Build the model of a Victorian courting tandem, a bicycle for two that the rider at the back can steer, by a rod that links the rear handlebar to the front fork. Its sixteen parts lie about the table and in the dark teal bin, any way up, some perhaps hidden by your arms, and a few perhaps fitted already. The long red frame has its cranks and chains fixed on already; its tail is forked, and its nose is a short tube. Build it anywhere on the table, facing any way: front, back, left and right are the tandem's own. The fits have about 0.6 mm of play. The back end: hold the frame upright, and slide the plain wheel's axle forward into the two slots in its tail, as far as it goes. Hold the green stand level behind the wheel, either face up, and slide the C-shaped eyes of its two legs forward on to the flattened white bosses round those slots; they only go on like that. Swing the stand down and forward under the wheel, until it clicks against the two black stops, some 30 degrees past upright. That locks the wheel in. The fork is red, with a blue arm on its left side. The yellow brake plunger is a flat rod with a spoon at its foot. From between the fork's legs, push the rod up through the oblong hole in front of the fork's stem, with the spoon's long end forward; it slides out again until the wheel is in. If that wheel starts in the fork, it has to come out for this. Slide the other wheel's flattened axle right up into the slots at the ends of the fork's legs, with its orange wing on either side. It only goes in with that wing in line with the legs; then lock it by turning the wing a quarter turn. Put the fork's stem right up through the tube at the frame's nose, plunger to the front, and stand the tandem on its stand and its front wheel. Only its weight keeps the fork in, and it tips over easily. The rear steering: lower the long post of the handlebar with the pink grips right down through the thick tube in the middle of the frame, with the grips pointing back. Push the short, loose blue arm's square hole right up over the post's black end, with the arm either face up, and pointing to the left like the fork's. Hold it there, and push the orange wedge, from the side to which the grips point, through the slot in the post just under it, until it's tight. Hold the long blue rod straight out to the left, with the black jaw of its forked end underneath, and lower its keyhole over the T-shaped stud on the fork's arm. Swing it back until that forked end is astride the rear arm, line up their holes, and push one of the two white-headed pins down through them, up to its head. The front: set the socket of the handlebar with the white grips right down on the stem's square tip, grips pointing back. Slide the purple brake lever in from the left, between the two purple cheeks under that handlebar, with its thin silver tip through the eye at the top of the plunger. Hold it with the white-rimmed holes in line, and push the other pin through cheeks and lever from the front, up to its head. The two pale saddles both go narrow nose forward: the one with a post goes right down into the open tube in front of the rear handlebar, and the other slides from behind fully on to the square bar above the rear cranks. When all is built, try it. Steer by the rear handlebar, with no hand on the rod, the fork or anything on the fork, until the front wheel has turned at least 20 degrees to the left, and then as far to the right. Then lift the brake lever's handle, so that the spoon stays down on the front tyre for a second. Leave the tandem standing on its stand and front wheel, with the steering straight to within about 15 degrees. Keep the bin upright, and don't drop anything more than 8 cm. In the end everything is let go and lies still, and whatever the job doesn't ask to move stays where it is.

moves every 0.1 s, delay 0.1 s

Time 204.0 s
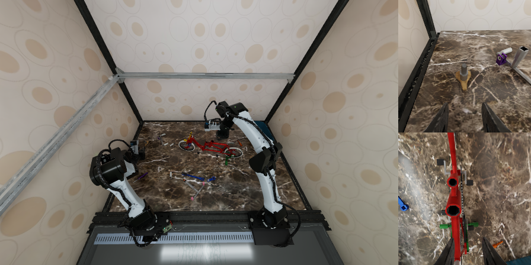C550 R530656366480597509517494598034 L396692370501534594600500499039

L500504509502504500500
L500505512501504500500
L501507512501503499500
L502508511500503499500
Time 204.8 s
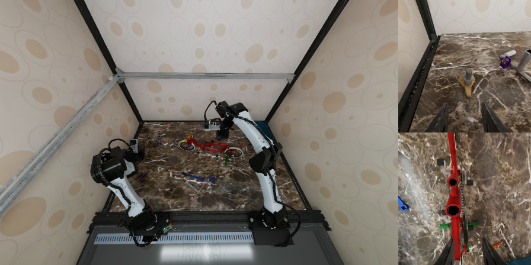C550 R530656366480597509517494598034 L395692374502532595600502498039

L502508504
L502508503499502498500
L503507503
L503505501
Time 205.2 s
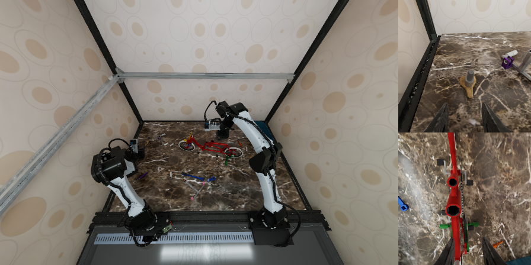C550 R530656366480597509517494598034 L395693374502532595600501497039

L503502501
L502501500
hold
hold
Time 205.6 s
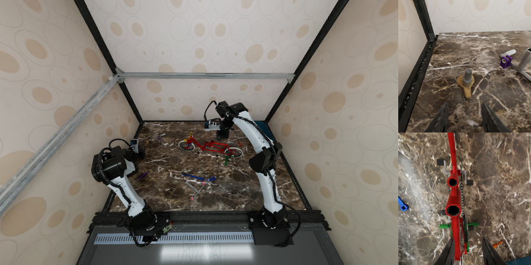C550 R530656366480597509517494598034 L396693375504532595600501496039

hold
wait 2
L501502505499498500500
L502503510499496500500
L502504515499494500500
